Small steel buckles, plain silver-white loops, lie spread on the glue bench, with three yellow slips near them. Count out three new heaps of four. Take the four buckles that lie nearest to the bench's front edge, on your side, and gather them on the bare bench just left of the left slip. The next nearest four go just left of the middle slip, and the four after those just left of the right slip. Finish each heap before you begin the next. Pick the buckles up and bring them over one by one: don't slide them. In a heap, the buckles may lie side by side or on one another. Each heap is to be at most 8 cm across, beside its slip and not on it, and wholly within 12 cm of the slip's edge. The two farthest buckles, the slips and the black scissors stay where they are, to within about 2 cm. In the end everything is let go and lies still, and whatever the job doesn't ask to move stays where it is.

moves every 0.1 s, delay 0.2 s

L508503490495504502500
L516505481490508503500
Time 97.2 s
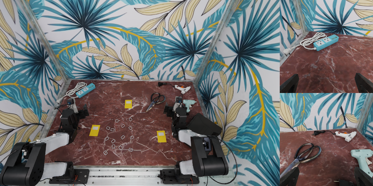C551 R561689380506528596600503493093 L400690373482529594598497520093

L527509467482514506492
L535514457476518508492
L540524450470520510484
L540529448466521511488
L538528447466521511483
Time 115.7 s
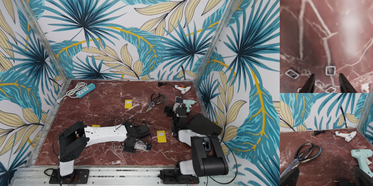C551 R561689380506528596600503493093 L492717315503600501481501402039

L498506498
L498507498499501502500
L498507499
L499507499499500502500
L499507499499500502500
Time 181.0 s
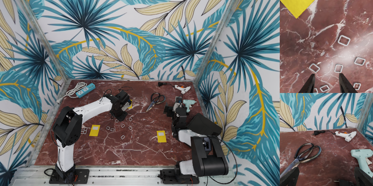C551 R561689380506528596600503493093 L472710360511599512578499438039

L504511441493507507500
L498515463496503505500
L497514480
L498508493
L499504497
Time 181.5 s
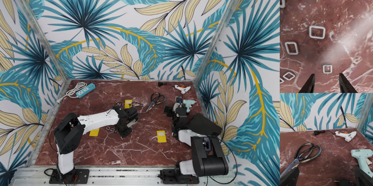C551 R561689380506528596600503493093 L477716336503600501569498428039

L498500498
L497499497
L496499495
L495499495
L495499495
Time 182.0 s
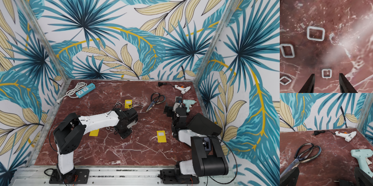C551 R561689380506528596600503493093 L478718337505600502570498429039

L495499495
L495498494
L495498494
L495498494
L495498495
L494498495
L494498495
L495498494
L495498494
L495498494
L494498495
L494498495
L495498495
L495498494
L495498494
L495498494
L495498494
L494498495
L495498495
L496497496
L497496497
L497496497
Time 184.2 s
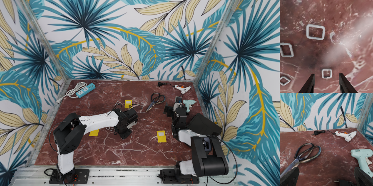C551 R561689380506528596600503493093 L477718336504600502570498429039

L495497495500502502500
L493498493500502503500
L492498492499502503500
L493499493499502503500
L494500495499502503500
L494503495499502503500
L493505495498502504500
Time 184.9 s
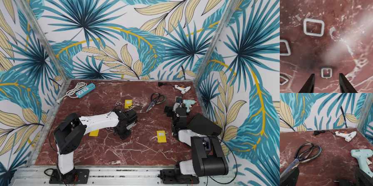C551 R561689380506528596600503493093 L476719335502600500570498429039

L493507495498502504500
L494509495498502505500
L493511494497502505500
L493512494497502506500
L493512494497502506500
L493512494497502506500
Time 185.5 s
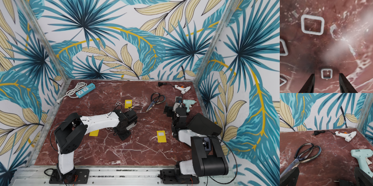C551 R561689380506528596600503493093 L476721334501600499570499429040

L493511494497502505500
L500500500500500500500
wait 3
L500501500500500500461
L500501500500500500461
L499500500500500500482
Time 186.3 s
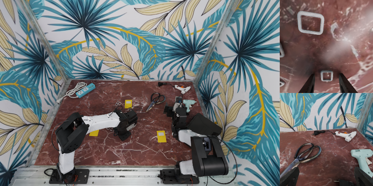C551 R561689380506528596600503493093 L476722334500600498570499429029

L499501499500500501482
L499501499500500501482
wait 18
L502484502503500496490
L506467505506500492490
L502452517509497491490
L500439530511493490490
L494447553511489490490
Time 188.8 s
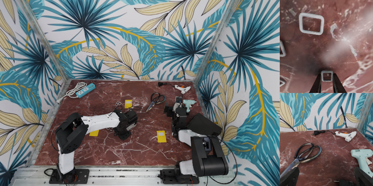C551 R561689380506528596600503493093 L476720334501600500570499429018

L487461572512486490490
L480476581511485492490
L480487582511487493490
L485493583511490494490
L486494583512491493490
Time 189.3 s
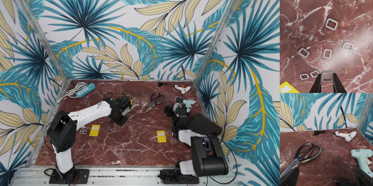C551 R561689380506528596600503493093 L469706358509599513583500444018

L487494586513490492490
L487495587514490492490
L490507574512492493490
L493517560511495494490
L498520538508499495490
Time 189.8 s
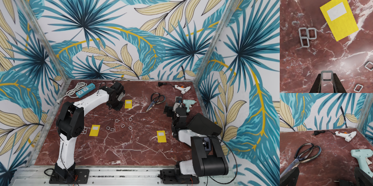C551 R561689380506528596600503493093 L461710388511596524591500460018

L503518527507501496490
L505508521507502496490
L504504516507502496490
L503501513505502497490
L502499511504502497490
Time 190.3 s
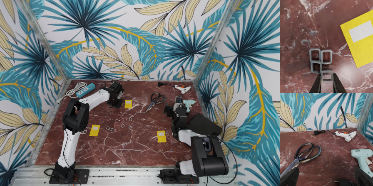C551 R561689380506528596600503493093 L460719394511596527593500462018

L502496511505502497490
L502496511504502497490
L502496510504501497490
L501495510504501497490
L501495510504501497490
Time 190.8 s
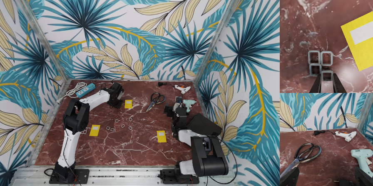C551 R561689380506528596600503493093 L460721395512595528592500462018

L501495510504502497490
L501495509503501498490
L501496509503501498490
L501495509503501498490
L501495509503501498490
L501495509503501498490
L501495509503501498490
L501495509503501498490
L501495509503501498490
L501496509503501498490
L501496507503501498490
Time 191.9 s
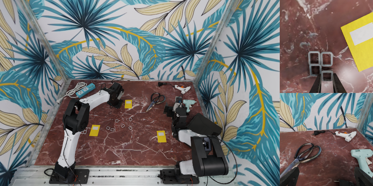C551 R561689380506528596600503493093 L461721395512595529592500462018

L502496505
L502497503
L502498502
L502498501
L502498501
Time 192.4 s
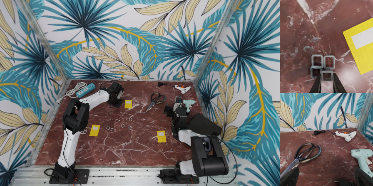C551 R561689380506528596600503493093 L460720397513594531592500461018

L502498501
L502498501
R507481502501501500500 L502498501500501499514
R513462504 L502498501500501499511
R521436508502503499500 L503481503504501497509
R526421510503503498500 L504464505507500496500
R527424508499502498500 L503455488505511499500
R526436505495502498500 L502445471503522502500
R520454503492500498500 L500450458501531505504
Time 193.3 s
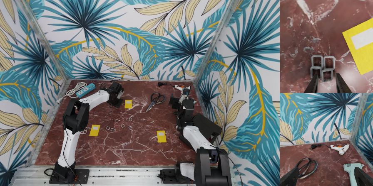C551 R569661384511518598599504488093 L460719397513594532591501460029

R515466501492499498500 L500465449498536508500
R509482499492498499500 L499485445496538510506
R506490499492498499500 L500497442494539512500
R502499500493498500500 L501497442493540511500
R501503500495499500500 L501491445495540510500
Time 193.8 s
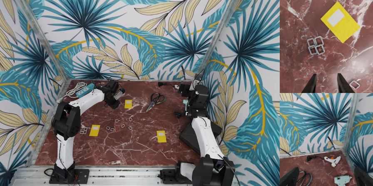C551 R576643386513519597599502486093 L459708385516595526573507432035

R500506500496499500500 L500488447496540509500
R501504501497499499500 L499488445496540510500
R501503501 L498492445495540510500
L497495445495540511500
L494505445495538511500
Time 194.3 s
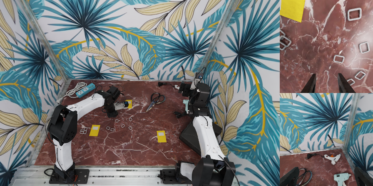C551 R576643386513523597599502487093 L460709366511599511527507404036

L493512446495536511500
L493515460497525508500
L495514476499515504500
R500498501 L497507491502507500500
R500496500 L500501496503504499500
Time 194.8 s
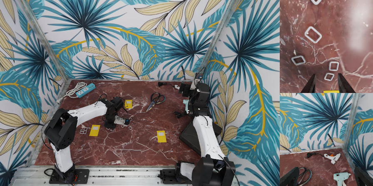C551 R576644386512524596599501487093 L459717348501600500489500401036

R500496500 L501497497502502499500
R500498500 L500495496
R500498500 L498494495
R500498500 L498495494
R500498500 L498495493
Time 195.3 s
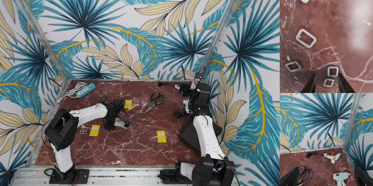C551 R576644386512524596599501487093 L459718349502600502487502401036

R500498500 L498494493
R500498500 L498495493
R500498500 L498495493
R500498500 L498495493
R500498500 L498495493
R500498500 L498495493
R500498500 L498494494
L498494495
L498495496
L498497496
L498498496
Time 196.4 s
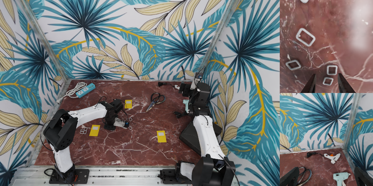C551 R576644386512524596599501487093 L459718349502600502487503401036

L499498496
L498498496
L498498496
L498498496
L499498497
L499498497
L499498497
L499498497
L499498497
L498500496499501501500
L498503494498502502500
L497505493498503502500
L497508494497503502500
L498510494497502502500
L499509496497501502500
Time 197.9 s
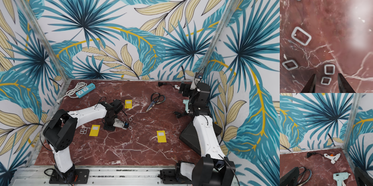C551 R576644386512524596599501487093 L458718347501600501485501401036

L498512496496501503500
L498514495496500503500
L498516495495500504500
L497518494495500504500
L497519494494500504500
L497518494495500504500
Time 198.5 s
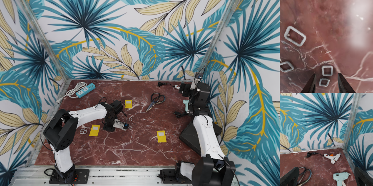C551 R576644386512524596599501487093 L457720347499600499484499401036

L498518494495500504500
L497518494494500504500
L500500500500500500500
hold
hold
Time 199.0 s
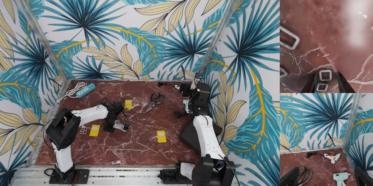C551 R576644386512524596599501487093 L457722346498600498484497401036

hold
L500501500500500500465
L500501500500500500465
L500501500500500500483
L500501500500500500483
L500501500500500500483
hold
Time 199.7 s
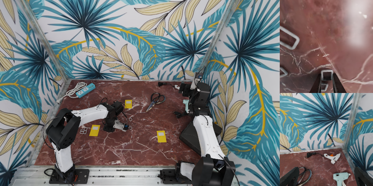C551 R576644386512524596599501487093 L457722346498600498484497401018

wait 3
L503484503504500497490
L505467507509500493490
L518453505509493492490
L530447502506487491490
L551462495500481492490
L564478490497476492490
L571495485494473492490
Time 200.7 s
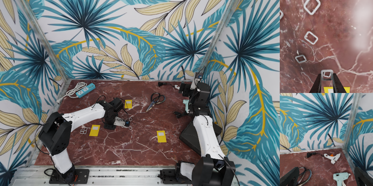C551 R576643386512524596599501487093 L463709348506600507488508401018

L572508483492471493490
L572510485492469492490
L574506488494468491490
L575507490495468490490
L575512490495469490490
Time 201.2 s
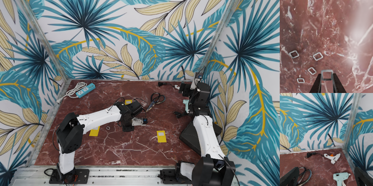C551 R576643386512524596599501487093 L491706343513599509514507401018

L561525492495473493490
L549535495495477495490
L529537499496484497490
L519534504498489497490
L513523506500493496490
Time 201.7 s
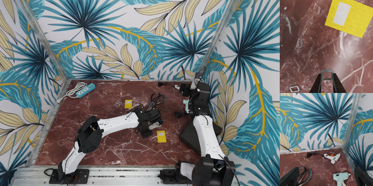C551 R576643386512524596599501487093 L515713337518598509540501408018

L509519505501495497490
L506517504500496499490
L505514503500496499490
L505512504500497499490
L503512503
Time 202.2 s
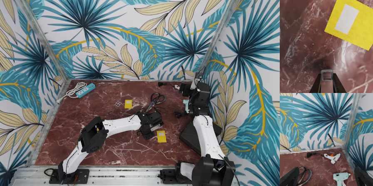C551 R576643386512524596599501487093 L517718338520598510545500411018

L503511502
L503511502
L503510502
L503510502
L503510502
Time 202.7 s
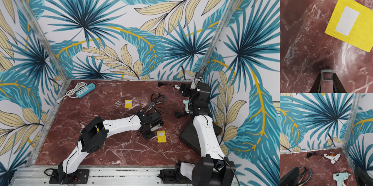C551 R576643386512524596599501487093 L518719338521597510546499411018

L503510502
L503510502
L503510502
L503510502
L502510502
L502507502
L501503502
L501503501
L501503501499499500514
L501503501499499501511
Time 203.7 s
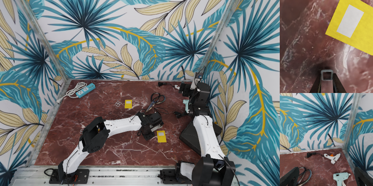C551 R576643386512524596599501487093 L518721338520597510547499412018

L501503501500499501509
hold
hold
hold
L503484503502500497500
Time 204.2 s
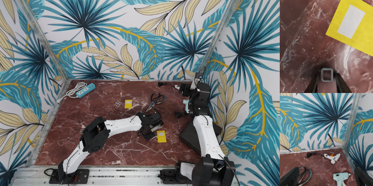C551 R576643386512524596599501487093 L518721339520597510548499412029

L505467504503500494500
L491455506502494495500
L476442509500488497500
L451445512498482499507
L428455517497478501507
L412473518495476504510
L409487515494475506506
L413491513494476505507
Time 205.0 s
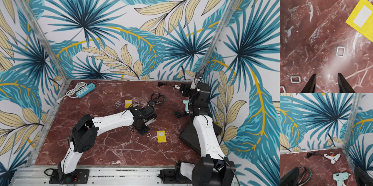C551 R576643386512524596599501487093 L500709343517598511565497424038

L415491511495477504500
L416490511495477504500
L416491511496477504500
L430501508496482503500
L442510503497487503500
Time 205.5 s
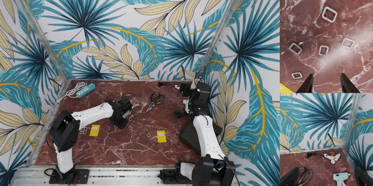C551 R576643386512524596599501487093 L465710350505600506587498450045

L466514499499494501500
L484514499
L496506502503502498500
L500501504504502498500
L499497504503502498500
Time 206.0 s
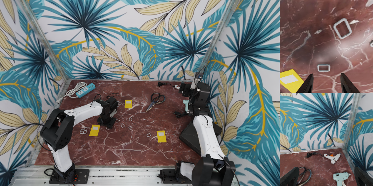C551 R576643386512524596599501487093 L450718350501600500593499462045

L498497501
L497497499
L496497498
L496497498
L496497497
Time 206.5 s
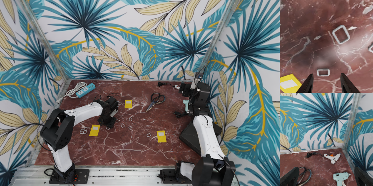C551 R576643386512524596599501487093 L451718351503600503592499462045

L496497498
L497496498
L497496499
L498496499
L498496499
L498496499
L498495499
L498496499
L498496499
L498495499
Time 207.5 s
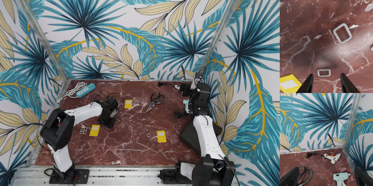C551 R576643386512524596599501487093 L450718351502600502592499461045

L498495499
L499495499
L499495499
L499495499
L499495499
L499495499
L499495499
L499495499
L499497499
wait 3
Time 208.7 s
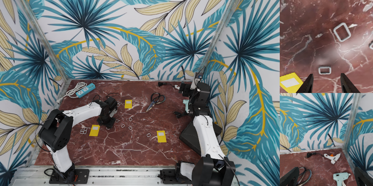C551 R576643386512524596599501487093 L450717351503600503592499461045

hold
L498502499
L496505498498500501500
L495506498
L497505499
L498508498498501502500
L499509498497501502500
L499510499497501502500
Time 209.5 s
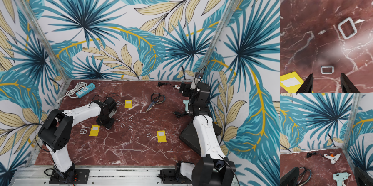C551 R576643386512524596599501487093 L448718350502600502592499461045

L499513498496500502500
L499516497495500503500
L499517496495500503500
L498517496495500503500
L499516496495500503500
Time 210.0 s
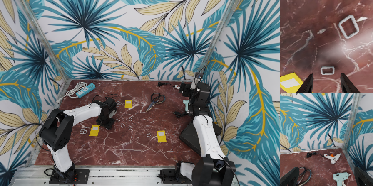C551 R576643386512524596599501487093 L448719350501600500592499460045

L499517496495500503500
L498518496494500503500
L498518496494500503500
L500500500500500500500
hold
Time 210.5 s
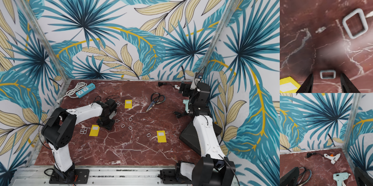C551 R576643386512524596599501487093 L448722349500600498592499460045

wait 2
L500501500500500500460
L500501500500500500460
L500501500500500500476
L500501500500500500477
L500501500500500500477
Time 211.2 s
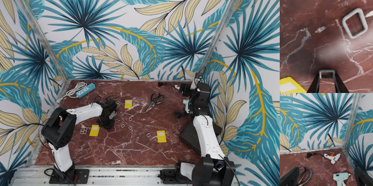C551 R576643386512524596599501487093 L448722349500600498592499460024

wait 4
L502484504505500497490
L505467509510500494490
L517453506511506494490
L529447502509511494490
L549461493505516496490
L564477486503519497490
L571491480502520498490
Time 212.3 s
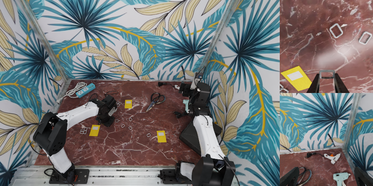C551 R576643386512524596599501487093 L453709351506599508590498456024

L571501481501519499490
L571506483501517500490
L572506485502517499490
L574504486503517498490
L574504486503517498490
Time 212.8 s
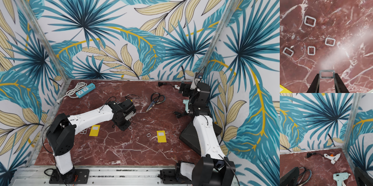C551 R576643386512524596599501487093 L484705343514599510571497430024

L573508485503518499490
L571513484503518499490
L558525486503515500490
L545536488502512501490
L527539494501507501490
